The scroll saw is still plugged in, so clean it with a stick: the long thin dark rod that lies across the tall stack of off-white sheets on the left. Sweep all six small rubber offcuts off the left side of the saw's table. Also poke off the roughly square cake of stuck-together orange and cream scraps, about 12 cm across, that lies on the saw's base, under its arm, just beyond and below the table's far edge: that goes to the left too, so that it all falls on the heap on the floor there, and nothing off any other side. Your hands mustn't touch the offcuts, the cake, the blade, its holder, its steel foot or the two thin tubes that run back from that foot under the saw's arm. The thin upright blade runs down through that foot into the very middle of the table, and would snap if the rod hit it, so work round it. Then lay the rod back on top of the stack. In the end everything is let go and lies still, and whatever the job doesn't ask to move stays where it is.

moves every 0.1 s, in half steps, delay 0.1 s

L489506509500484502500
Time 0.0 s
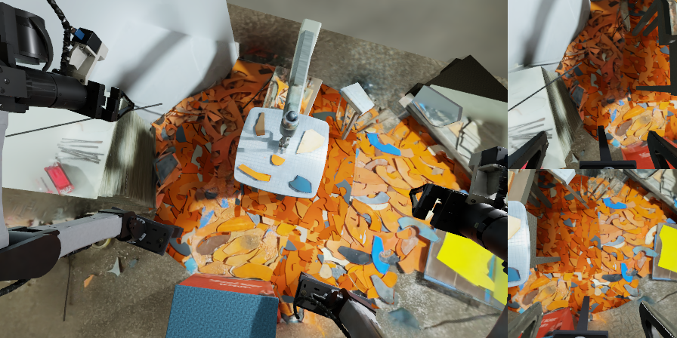C574 R588613264512590542595503468093 L421618323516589542594499465093

L476512518500468504500
L461526534498444504491
L450536545496426504491
L446548551494414505488
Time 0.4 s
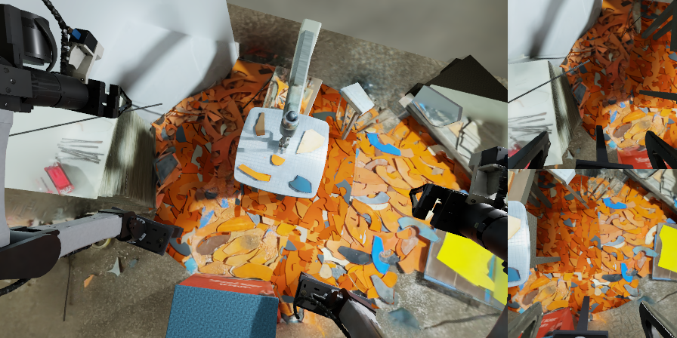C574 R588613264512590542595503468093 L418620325508590542598500480087

L445554555494408505492
L444556551492406505489
L444554547492406505493
L446554543492406503490
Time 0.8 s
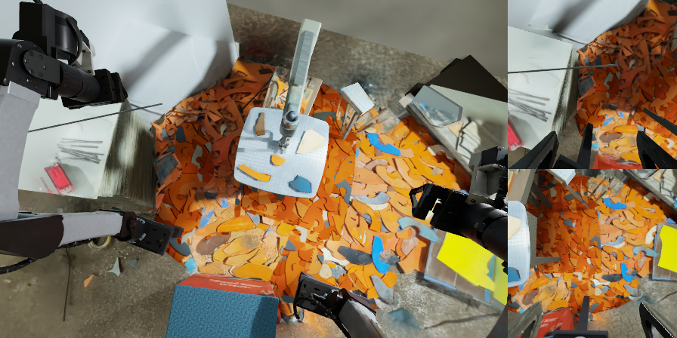C574 R588613264512590542595503468093 L410630331489593535598504521073

L448552543494404503493
L452546543496404502491
L449546541496404500494
L453550532494404499492
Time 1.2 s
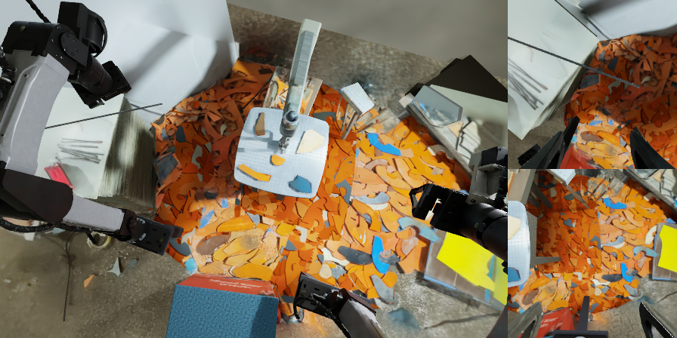C574 R588613264512590542595503468093 L405641338477595520580507560061

L458556526490404495495
L464560523489404493494
L468566519489404493500
L473570514489404491495
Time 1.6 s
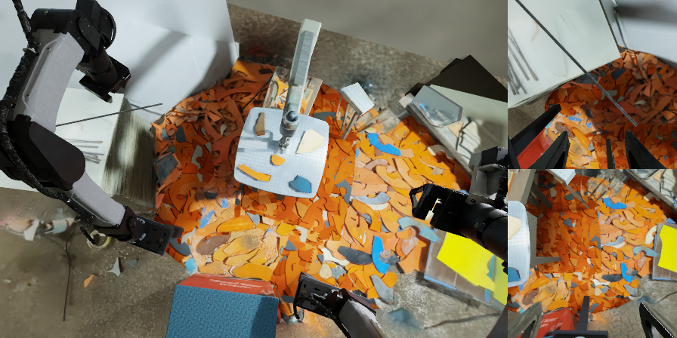C574 R588613264512590542595503468093 L400652344474596505546508588052

L479574512491406489500
L483574510491410489500
L487576507493414489500
L490558499491436493500
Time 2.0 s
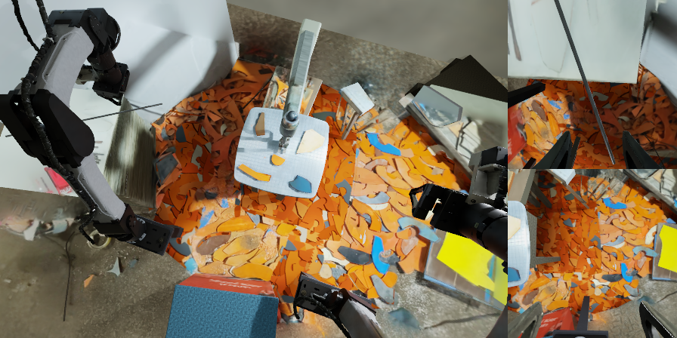C574 R588613264512590542595503468093 L397665348479597492505510599049

L491544493492456497500
L495520492494474499500
L497506492496484498500
L497502490494490499500
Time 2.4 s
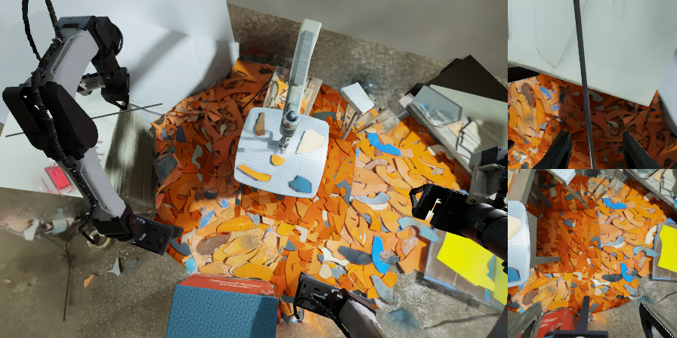C574 R588613264512590542595503468093 L397671349483598486485511598049

L497502490494492499500
L497502490494494499500
L495502488492494499500
L497502488492496499500
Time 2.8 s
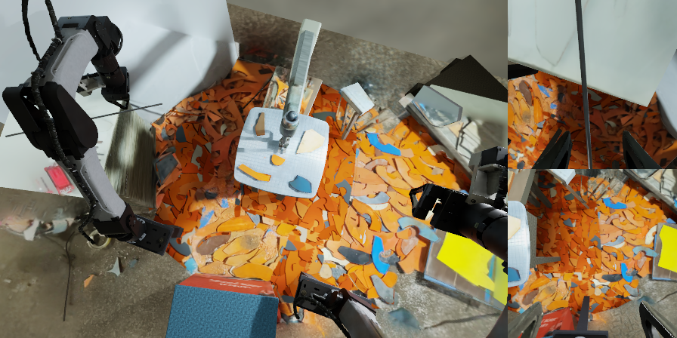C574 R588613264512590542595503468093 L397672349483598486482511598049

L499502488492498499500
L501500488
L501498492
hold
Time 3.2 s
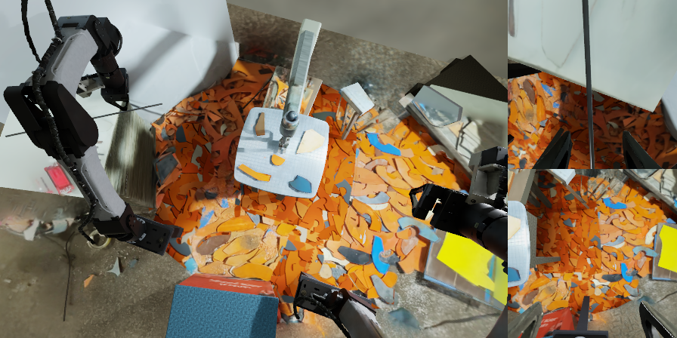C574 R588613264512590542595503468093 L396672348484597483481514597049

hold
hold
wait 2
L496516500504500502500
L492532499
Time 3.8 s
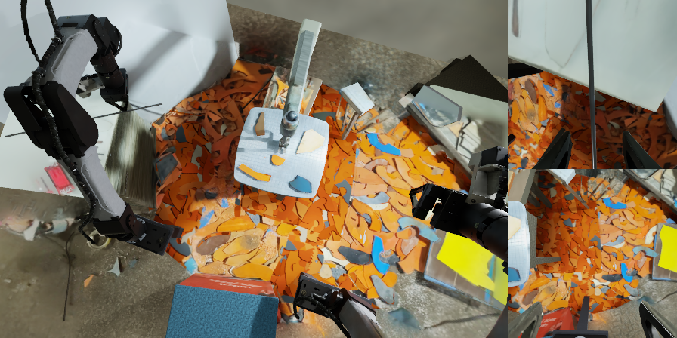C574 R588613264512590542595503468093 L396672347484597482481514597049

L487552493504500502487
L485556491506500501487
L486546495508500501486
L490528499510500501492
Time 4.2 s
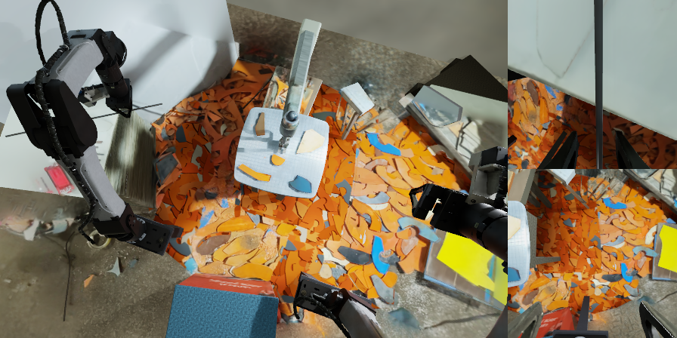C574 R588613264512590542595503468093 L395681344485596478479519596034

L493506509512502501468
L497494508510502501471
L497486510510502501490
L499484506508502501500
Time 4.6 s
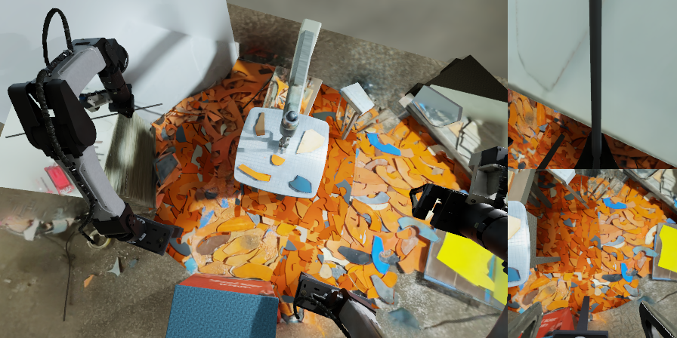C574 R588613264512590542595503468093 L394685343485597479479518596004

L498484504508502501500
L498484504508502501500
L498474500506502501497
L498464496502502502497
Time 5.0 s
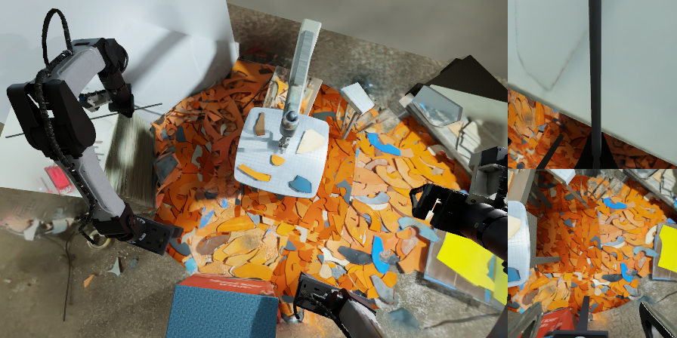C574 R588613264512590542595503468093 L394685344485597481479516596004

L497446494
L499432492
L498430496
L498436498500502502497
